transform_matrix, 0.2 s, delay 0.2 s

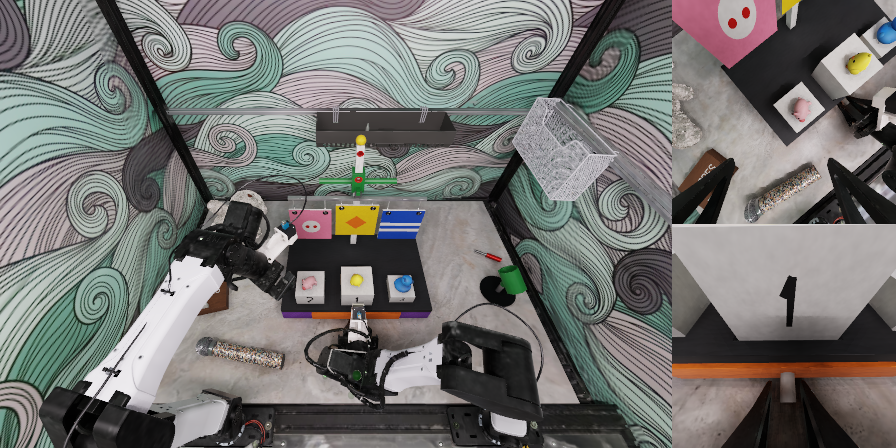R 233 4 24, 88 0 -47, 0 -100 0, 32. L 285 199 213, 34 -29 -89, -64 -77 0, 96. Camera -55 59 792, 65 0 -76, 0 -100 0
right matrix: 0.475 -0.004 0.880 0.233 -0.005 -1.000 -0.002 0.004 0.880 -0.003 -0.475 0.024; gripper: 0.032
left matrix: 0.689 -0.639 0.343 0.285 -0.571 -0.769 -0.285 0.199 0.446 0.001 -0.895 0.213; gripper: 0.096

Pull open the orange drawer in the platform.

right matrix: 0.476 -0.005 0.879 0.233 -0.005 -1.000 -0.004 0.004 0.879 -0.002 -0.476 0.024; gripper: 0.017
left matrix: 0.688 -0.640 0.342 0.285 -0.573 -0.768 -0.286 0.199 0.446 0.001 -0.895 0.213; gripper: 0.097
